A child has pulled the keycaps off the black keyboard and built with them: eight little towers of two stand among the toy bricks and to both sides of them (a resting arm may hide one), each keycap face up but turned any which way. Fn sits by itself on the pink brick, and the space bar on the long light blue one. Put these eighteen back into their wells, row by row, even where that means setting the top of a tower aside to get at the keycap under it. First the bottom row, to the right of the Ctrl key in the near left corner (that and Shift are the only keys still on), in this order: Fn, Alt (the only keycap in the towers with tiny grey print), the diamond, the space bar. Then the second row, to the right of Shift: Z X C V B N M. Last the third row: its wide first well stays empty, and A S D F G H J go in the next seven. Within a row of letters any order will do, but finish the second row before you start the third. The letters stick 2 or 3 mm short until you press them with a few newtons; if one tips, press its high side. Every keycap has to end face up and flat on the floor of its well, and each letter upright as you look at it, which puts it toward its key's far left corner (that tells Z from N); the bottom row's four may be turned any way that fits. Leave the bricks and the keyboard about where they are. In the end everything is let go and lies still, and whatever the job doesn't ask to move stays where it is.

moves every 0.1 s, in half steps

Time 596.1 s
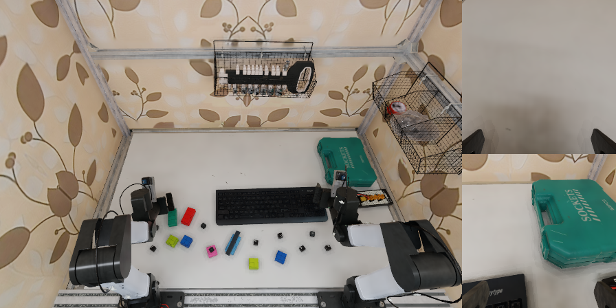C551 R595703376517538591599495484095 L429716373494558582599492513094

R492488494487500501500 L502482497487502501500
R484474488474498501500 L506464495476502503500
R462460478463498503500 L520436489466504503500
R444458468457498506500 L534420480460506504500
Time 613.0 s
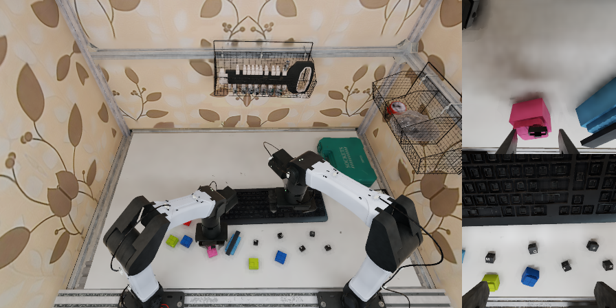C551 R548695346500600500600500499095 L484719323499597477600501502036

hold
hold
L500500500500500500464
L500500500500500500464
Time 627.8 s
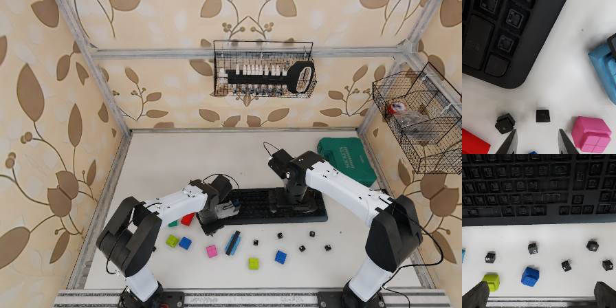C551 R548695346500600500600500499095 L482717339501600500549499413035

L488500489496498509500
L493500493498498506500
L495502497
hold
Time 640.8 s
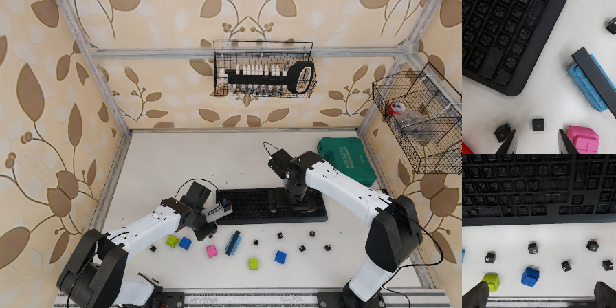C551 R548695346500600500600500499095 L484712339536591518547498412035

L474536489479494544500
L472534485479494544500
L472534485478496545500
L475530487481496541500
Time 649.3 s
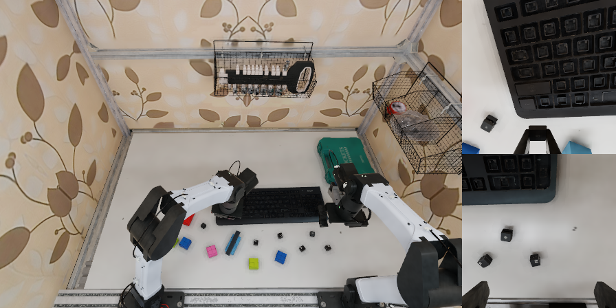C551 R587702336500600500600500499095 L494714352486598515598515489014

L502536514509472504490
L501536513512470504490
L499532512509476504490
L497528508507484505490
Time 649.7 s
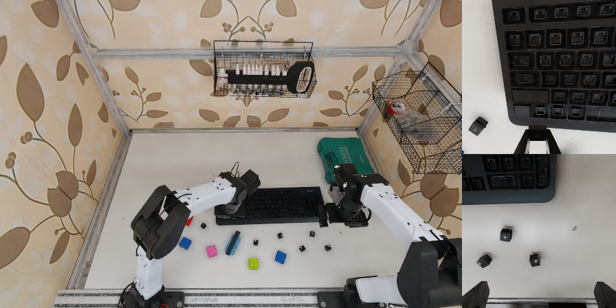C551 R587702336500600500600500499095 L496715353485597518599514502014

L492528504503492507490
L492526501500496507490
L492526501500498507490
L492526501500498507490
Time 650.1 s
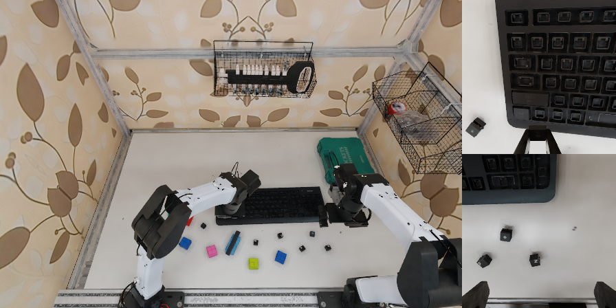C551 R587702336500600500600500499095 L496716354485597519599515505014

L491524499500500507490
L492516497
L495508497
L497504498
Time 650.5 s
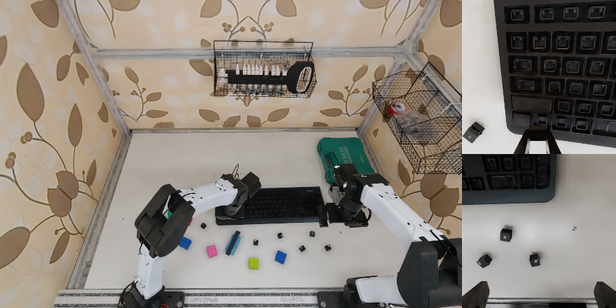C551 R587702336500600500600500499095 L495719354482597519598517505014

hold
hold
hold
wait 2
L501506498500500500505
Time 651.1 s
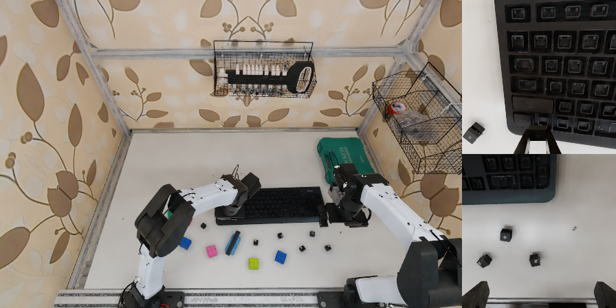C551 R587702336500600500600500499095 L495719353482597519598517505014

L503510500501500498500
L503516500502500497500
L504514501
L505508503
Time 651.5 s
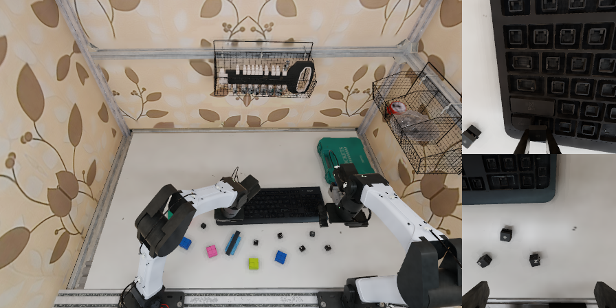C551 R587702336500600500600500499095 L494721353482597519598517504014

L507502505
L507500505
L503500502
hold
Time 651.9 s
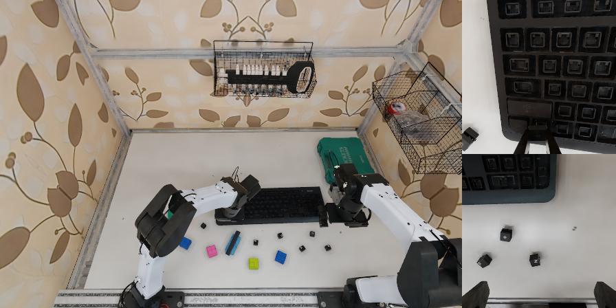C551 R587702336500600500600500499095 L495721353483597520599516504014

hold
L502502501
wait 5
L502502497
L503502495
L503502495
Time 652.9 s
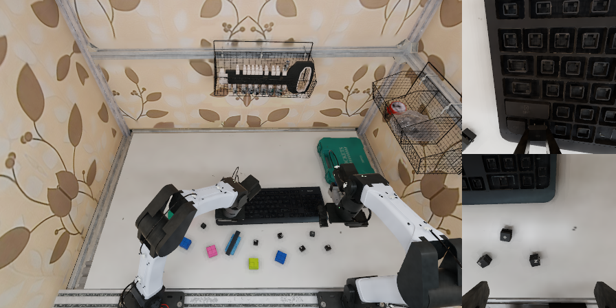C551 R587702336500600500600500499095 L495721353483597520599516505014

L503502495
L502502497
L501502496
L501502496
L500504497
L502502497
L501502498
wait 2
L501502498
L501502498
L501504498495500494500
L500504500489502487500
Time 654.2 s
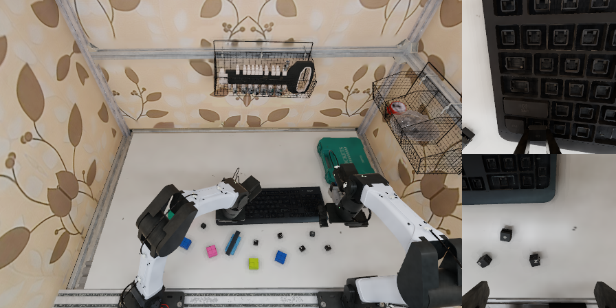C551 R587702336500600500600500499095 L496722353483597520599516505014

L500504500484502484500
L502502501481502479500
L503500500481504479500
L500500500481504479500
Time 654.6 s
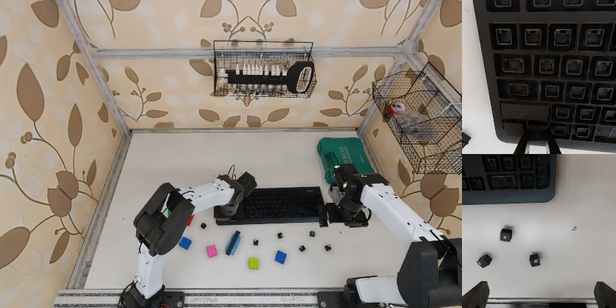C551 R587702336500600500600500499095 L495722353490599513599509504014

L500500500484504481500
L500498500486504482500
L501498498489504487500
L501498498493504493500
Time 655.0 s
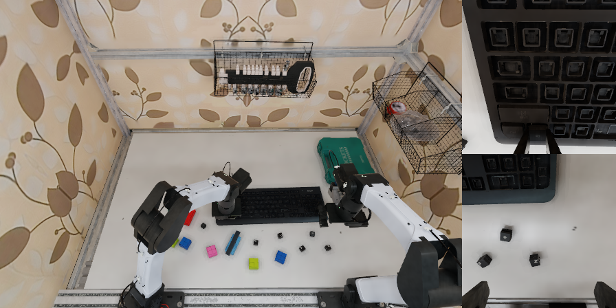C551 R587702336500600500600500499095 L495723353497600507600503504014

L500498500496504495500
hold
hold
hold
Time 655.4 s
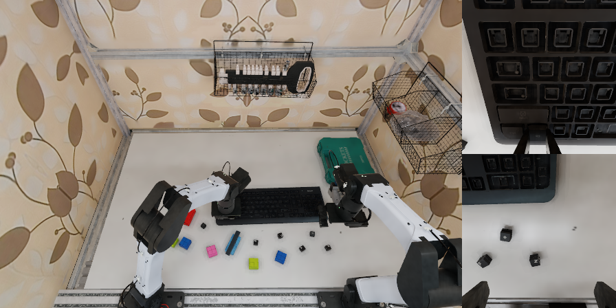C551 R587702336500600500600500499095 L495723353498600506600502503014

hold
hold
hold
hold
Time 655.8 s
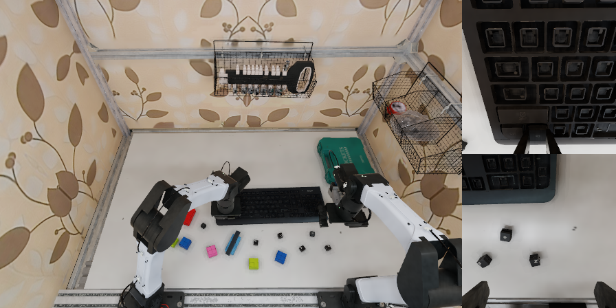C551 R587702336500600500600500499095 L495723353499600505600501502014

hold
hold
L500496500500500500514
hold
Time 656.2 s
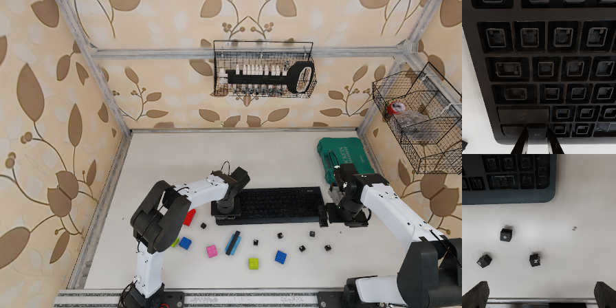C551 R587702336500600500600500499095 L496723353500600505600500502022

hold
L493498503500500503490
L493484500502500504490
L496470499500500503494
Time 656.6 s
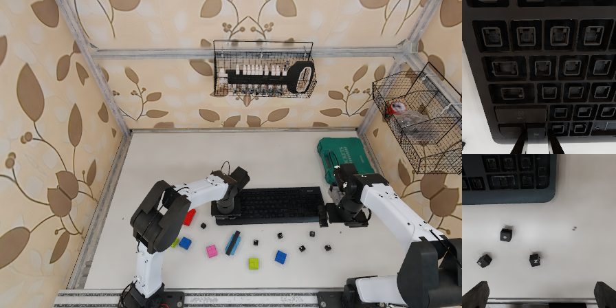C551 R587702336500600500600500499095 L496723353500600504600500502018

L499470502
L501470506
L501472508
L505474511507500497500
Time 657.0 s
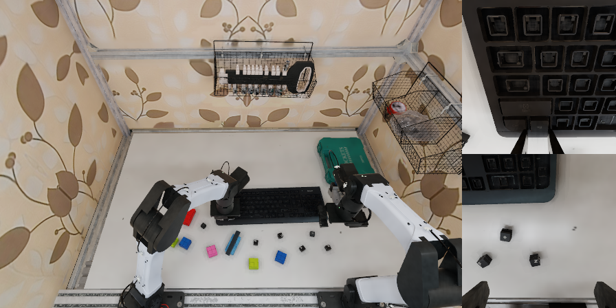C551 R587702336500600500600500499095 L495722351498600502600502502017

L505474513507500497500
L507474515507500497500
L505476513507498497500
L503484510506500499500
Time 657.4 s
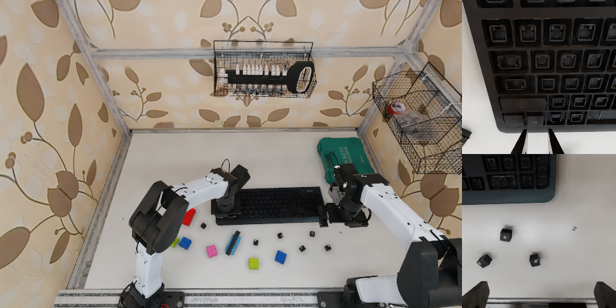C551 R587702336500600500600500499095 L496719353500600504600500502017

L499492504
hold
L498502503
L499504502
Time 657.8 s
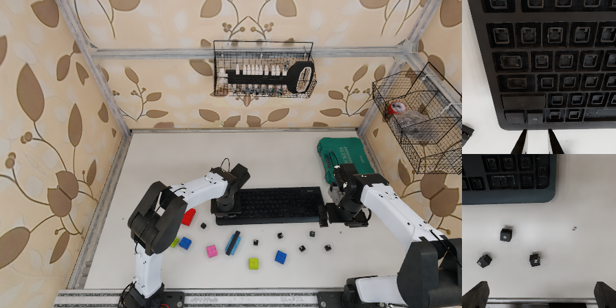C551 R587702336500600500600500499095 L496718353500600504600500502017

hold
hold
hold
hold
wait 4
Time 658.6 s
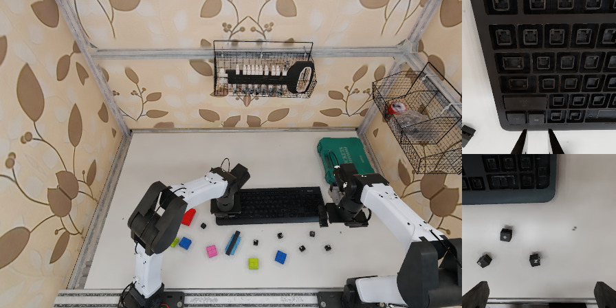C551 R587702336500600500600500499095 L495718353499600505600500502017

L494488498499512502519
L486472495496526502519
L463460486496542502511
L441454476496552502500
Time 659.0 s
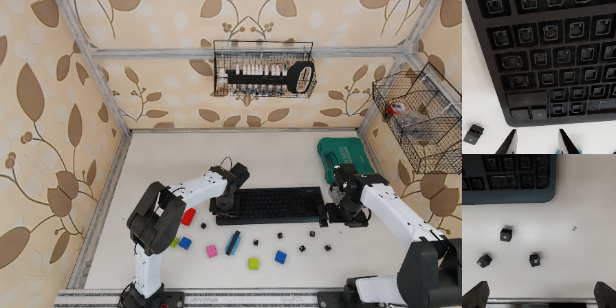C551 R587702336500600500600500499095 L494716353499600504599502490036

L422462469494556501500
L417478461490554503500
L436496462490546503500
L449512464489544502500
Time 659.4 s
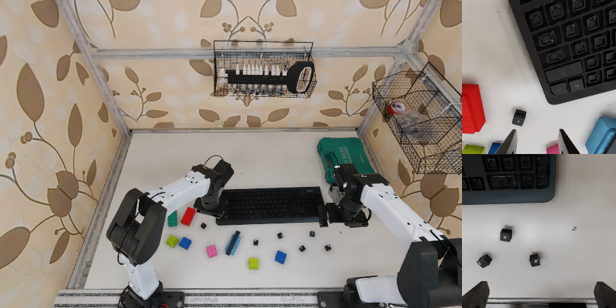C551 R587702336500600500600500499095 L482712350498600503595503468036

L460516469490540500500
L466514476492536497500
L474510481495530497500
L483506483496524495500
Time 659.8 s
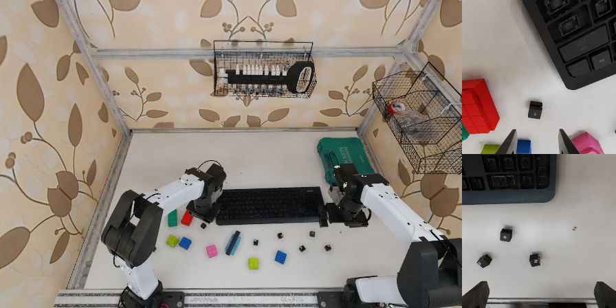C551 R587702336500600500600500499095 L476714347495600500589504454036

L491508489497522493500
L494512488497522493500
L495516489497522493500
L497516490497522493500
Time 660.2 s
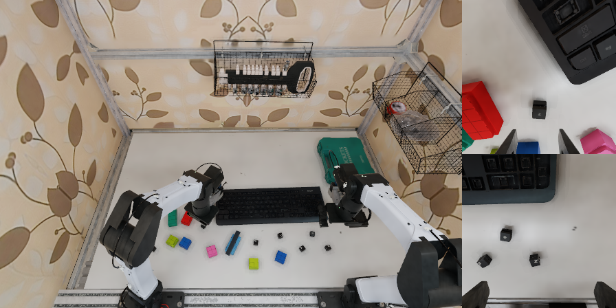C551 R587702336500600500600500499095 L474716346495600499584504445036

L499512492497518493500
L500508493497512493500
L501506491497506493500
L501506491497504493500
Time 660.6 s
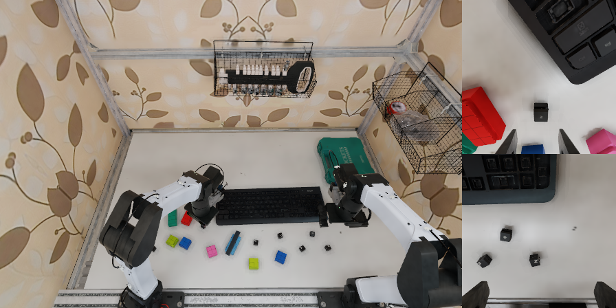C551 R587702336500600500600500499095 L474717347495600500580503441036

L503506490497502493500
L503504490496500495500
L503500492496500495500
L502498497
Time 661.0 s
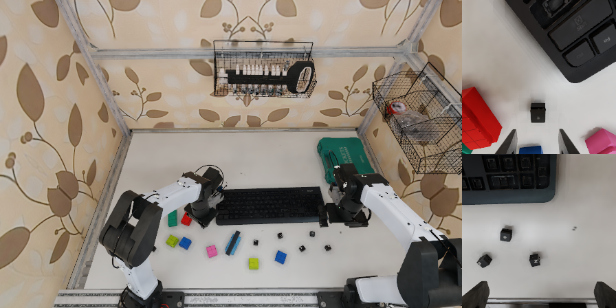C551 R587702336500600500600500499095 L474718346497600498580501440036

hold
hold
hold
hold
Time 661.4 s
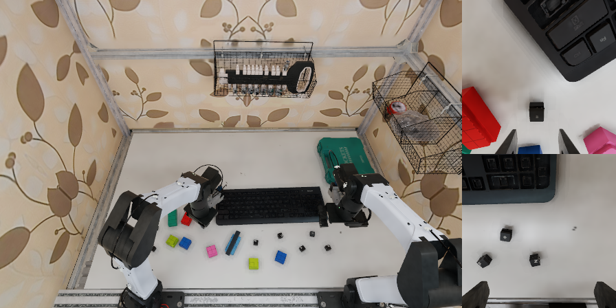C551 R587702336500600500600500499095 L474717345498600498580500440036

hold
L500508500
L499516502
L499520502
L498522503
L499524504
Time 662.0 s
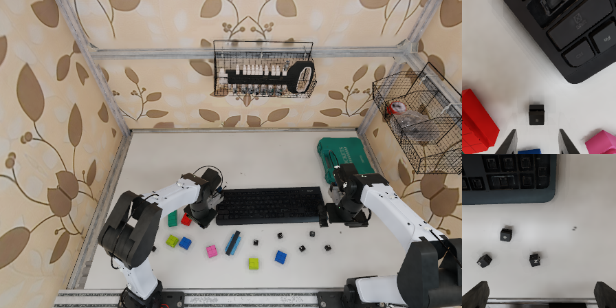C551 R587702336500600500600500499095 L474719345499600498580500440036

L500528503
L500528503
L500526500
L500522500
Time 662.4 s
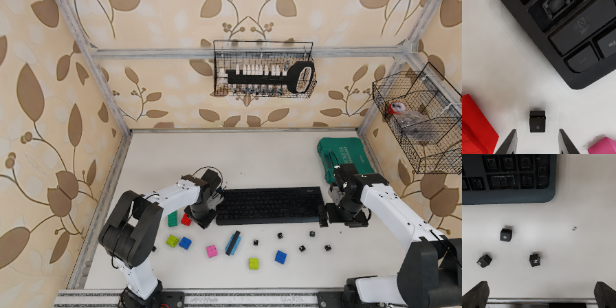C551 R587702336500600500600500499095 L474720346499600500580500440036

L498518499
L498518499
L497518498
L497518498
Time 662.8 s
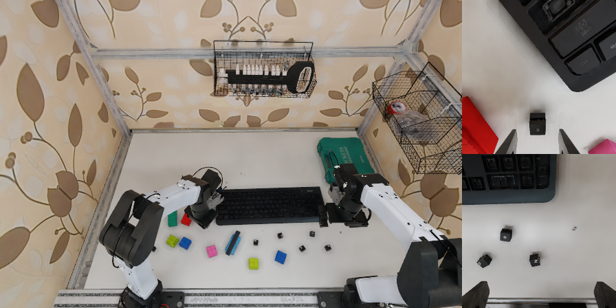C551 R587702336500600500600500499095 L474721346499600499580500440036

L497514498
L498508499
hold
hold
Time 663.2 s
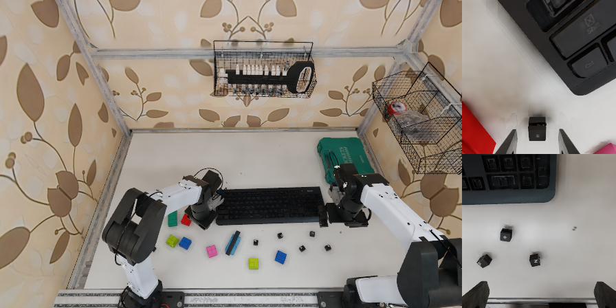C551 R587702336500600500600500499095 L474722346498600498580500440036

hold
L500500500500500500464
L498500499500500500464
L500500500500500500485
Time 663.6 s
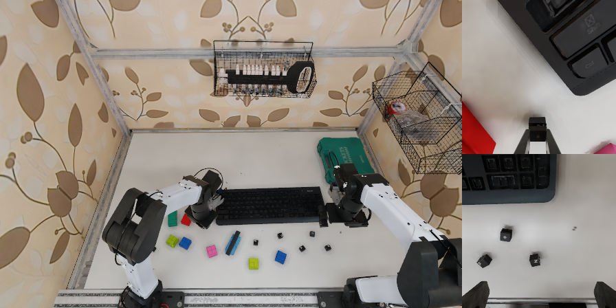C551 R587702336500600500600500499095 L474723346498600498580500440014

L500500500500500500487
L500500500500500500487
L500500500500500500487
L500468500
L500436500
L500436503
L502446504
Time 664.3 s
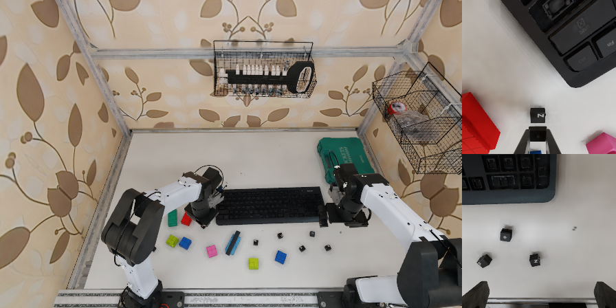C551 R587702336500600500600500499095 L474719346498600497580500440014

L500464500
L500474497
L502476501
L502476504
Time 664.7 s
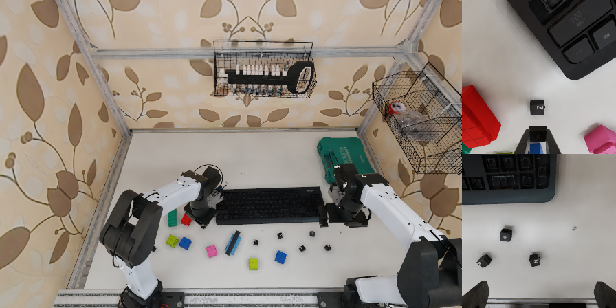C551 R587702336500600500600500499095 L474717345497600496580500440014

L503478507507500497490
L503482507
L502492504
hold
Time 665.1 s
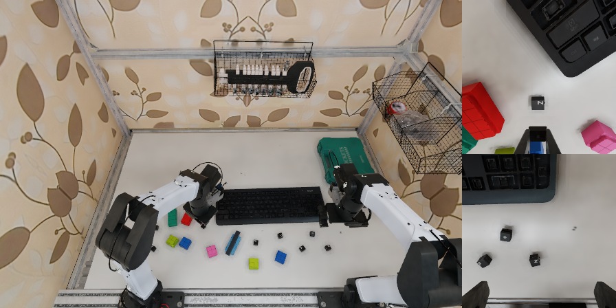C551 R587702336500600500600500499095 L474714346499600499580500440014

hold
hold
L509492504503488502490
L520482507508478506490
L543478516511464508490
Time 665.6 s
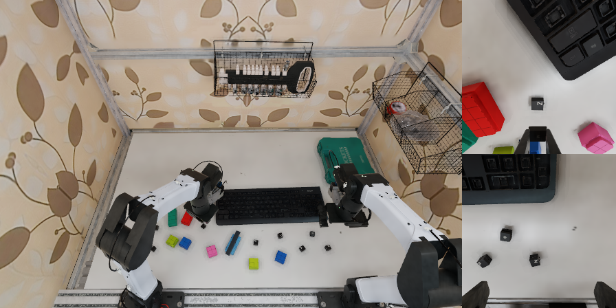C551 R587702336500600500600500499095 L476712347499600501583502444014

L562482517513456509490
L569496520515450510490
L566516518514444512490
L560530516512444514490
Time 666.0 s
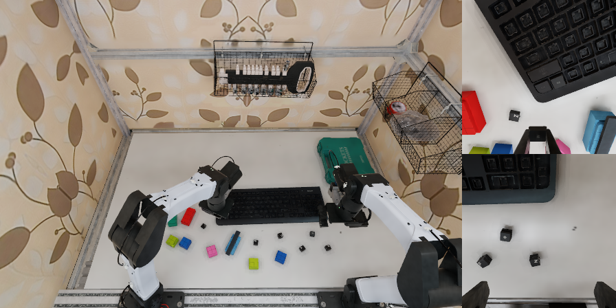C551 R587702336500600500600500499095 L487709350497600509591507459014

L553532518514446512490
L539528518513454509490
L527530514511460508490
L520532514511464508490
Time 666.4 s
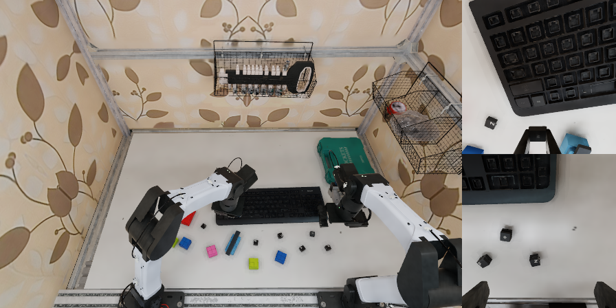C551 R587702336500600500600500499095 L496712352491599513597512481014

L518536513511468508490
L516536509510474507490
L513532509510478507490
L510528510511480505490
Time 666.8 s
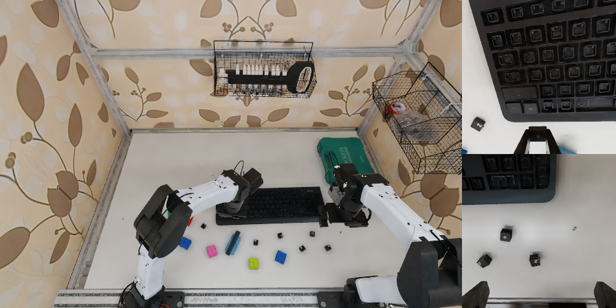C551 R587702336500600500600500499095 L498714353487598515599514492014

L509530511512480504490
L506534509512480504490
L504538508511480505490
L500536503507484507490
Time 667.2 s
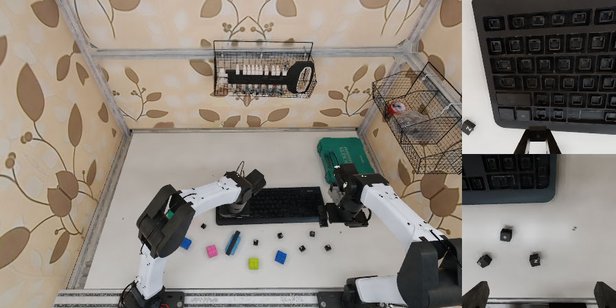C551 R587702336500600500600500499095 L500715354487597519599513500014

L496534499504490508490
L494530498501494508490
L494526498501496508490
L492526497500496507490
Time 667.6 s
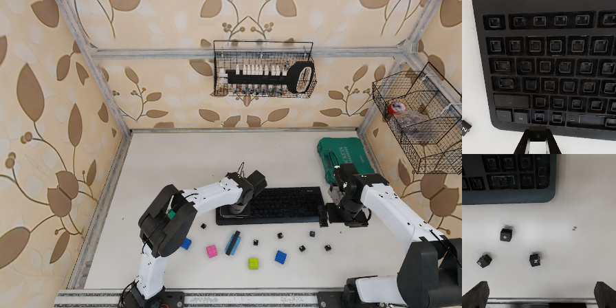C551 R587702336500600500600500499095 L501716354486597520599514504014

L492526497500498507490
L493522495500498507490
L493516495
L495508497
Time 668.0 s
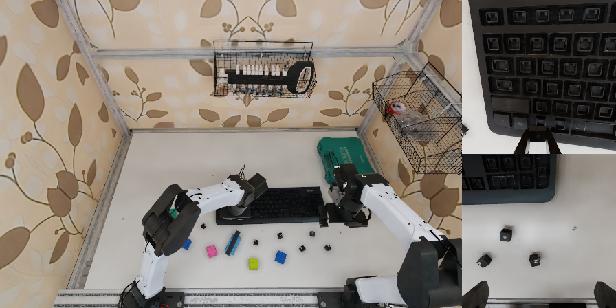C551 R587702336500600500600500499095 L500719354483596520599517505014

L496504499
hold
hold
hold
L500506500498500499505
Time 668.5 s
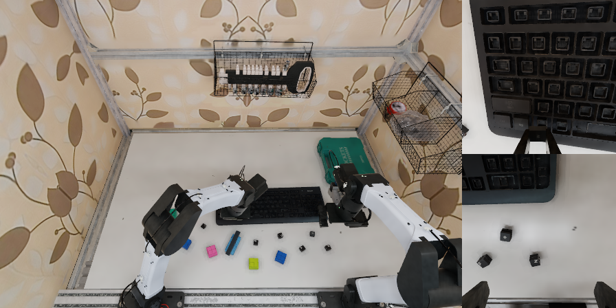C551 R587702336500600500600500499095 L500720354482596520598517505014

L503512500
L503512500
L503510500
L503504500
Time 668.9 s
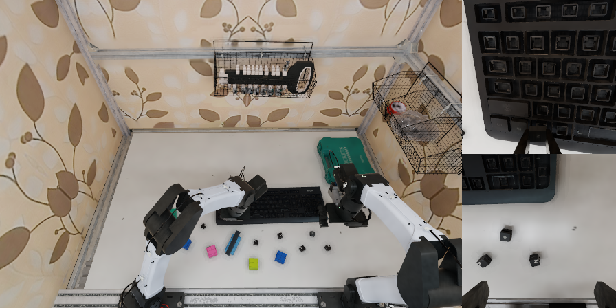C551 R587702336500600500600500499095 L500721354482596520598517505014

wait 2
L500502500
L500504500
L501504498
L503504495
